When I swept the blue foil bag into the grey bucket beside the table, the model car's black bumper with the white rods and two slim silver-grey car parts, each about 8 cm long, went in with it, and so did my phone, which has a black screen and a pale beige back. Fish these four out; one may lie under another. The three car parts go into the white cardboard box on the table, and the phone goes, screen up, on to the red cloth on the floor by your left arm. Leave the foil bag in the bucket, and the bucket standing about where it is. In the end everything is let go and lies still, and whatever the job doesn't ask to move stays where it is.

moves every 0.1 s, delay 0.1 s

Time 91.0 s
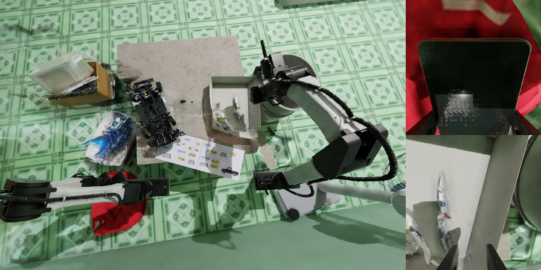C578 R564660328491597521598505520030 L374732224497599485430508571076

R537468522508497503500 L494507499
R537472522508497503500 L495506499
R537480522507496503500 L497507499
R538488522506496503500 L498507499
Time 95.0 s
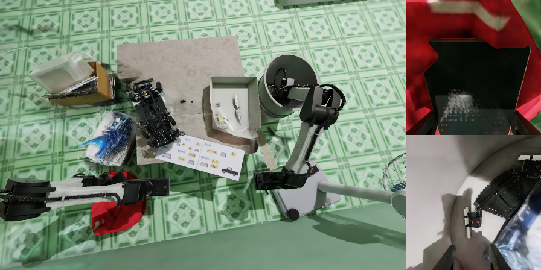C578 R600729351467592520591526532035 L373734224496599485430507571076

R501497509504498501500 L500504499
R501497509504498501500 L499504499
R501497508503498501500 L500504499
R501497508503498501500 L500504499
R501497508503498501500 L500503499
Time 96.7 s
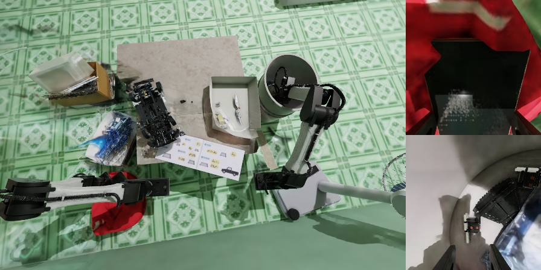C578 R600729354466591523590526534035 L373734224496599485430508571076

R492521501500500500505 L502507501
R492521502500500500505 L503508502
R492517504 L504509503
R494509506 L504507503
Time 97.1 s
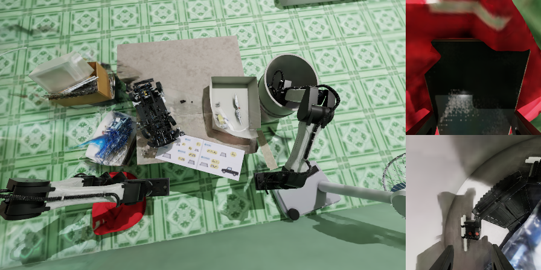C578 R599735353465591522590526534039 L373735224496599485430508571076

R497506506 L504505503
R498506505 L504504502
R498508504 L504504502
R497509502 L504504502
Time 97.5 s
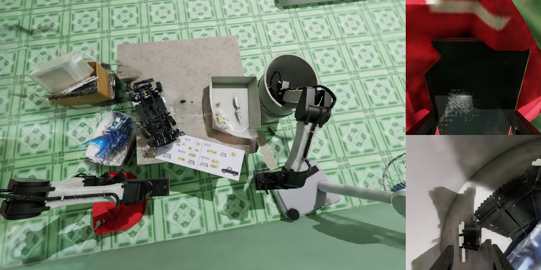C578 R598738354465591523590525536039 L373736224496599485430507571076

R497509502 L504503502
R497508503 L504503501
R497505503 L504503501
R497505502 L504503502
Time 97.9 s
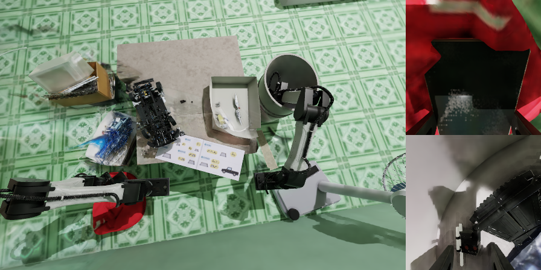C578 R598741354465591523590526536039 L373736224496599485430507571076

R497505501 L504503502
R497505501 L504503502
R497505501 L504503502
R497505501 L504503502
R497505501499501500461 L504503502500501500516
R498505501499501500461 L504503502500501500516
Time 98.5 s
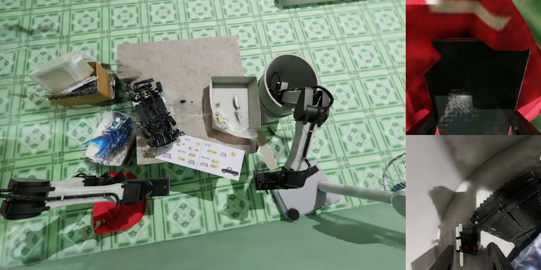C578 R598741354465591523590526535033 L373736224496599485430507571076

R498504500499501500474 L504503502500501500514
R498504498499501499474 L508503498
R498504497499501499474 L508503498
R498504497 L508503498
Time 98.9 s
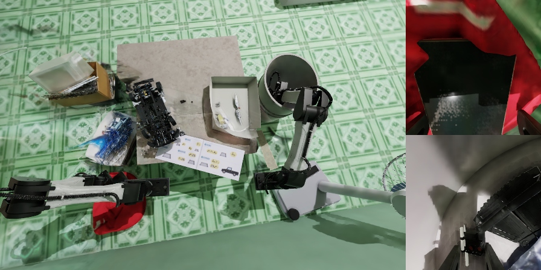C578 R598741355465591523590526535027 L371736225494599487431505572090

R499504497 L508503498
R499504497 L508503498
R498504497 L508503498
R498504497 L508503498
R498504497 L508503498
R498504497 L508503498
R498504497 L508503498
R499504497 L508503498
R499504497 L508503498
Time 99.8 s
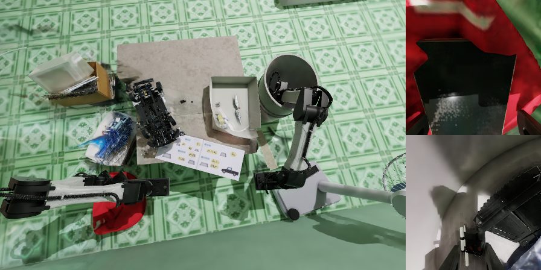C578 R598741355465591523590526534026 L371736225494599487431505572090

R499504497 L508503498
R499504497 L508503498
R499504497 L508503498
R499504497 L508503498
R499504496 L508503498
R500504496 L508503498
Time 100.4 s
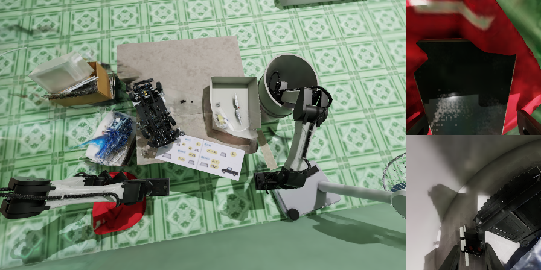C578 R597741355465590524590526534026 L371736225494599487431505572090

R498501495498499500490 L509496497
R496498494 L510489497
R493491493498499501490 L509480496
R491485492497499502490 L508471496
R491479491497499502490 L507458496
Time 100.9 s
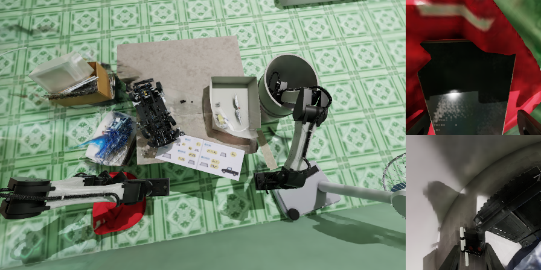C578 R597741355465590525590526534026 L371734224493599486431505573090

R491473492497499502490 L509451498499499497500
R492470493497499502490 L514456499499499496500
R497465497498499502490 L519457498500499494500
R502461501 L524461498500499492500
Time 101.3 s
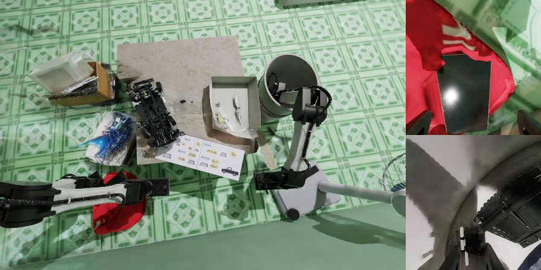C578 R594741353464590523590527535026 L367722223488598485432502573090

R504458501 L524462498500498492500
R504460502 L522473500500498492500
R504461503 L521477500500498492500
R505463503 L518479500500498493500
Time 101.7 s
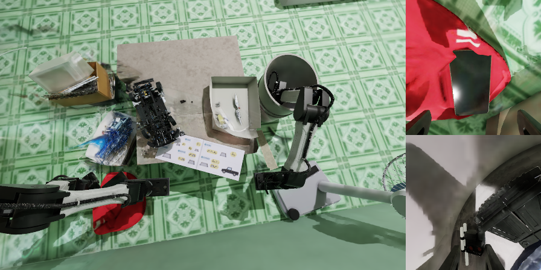C578 R594738353464591522590527535026 L369712223490598485432504573090

R505464503 L512475500500498496500
R506464503 L506474500
R506464504 L506477500
R506464504501501501490 L507480500
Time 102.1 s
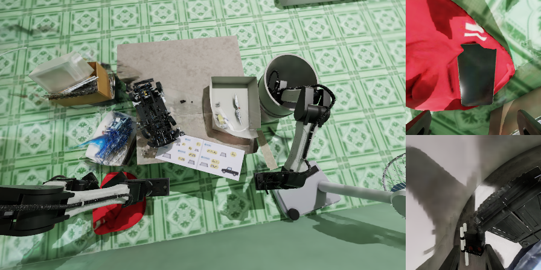C578 R594736353464591521590528535026 L371707222493599485432507573090

R507464504 L507481500
R507465504 L506481501
R507465504 L505480501
R507467503 L505483501
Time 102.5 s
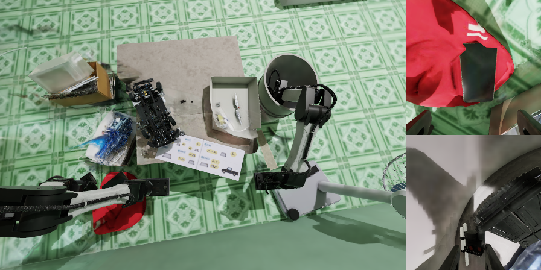C578 R594735353464591521590527535026 L371704222494599484432507573090

R507468503 L506486501
R507468503 L506489501
R507468503 L505489501
R507469503 L504489501
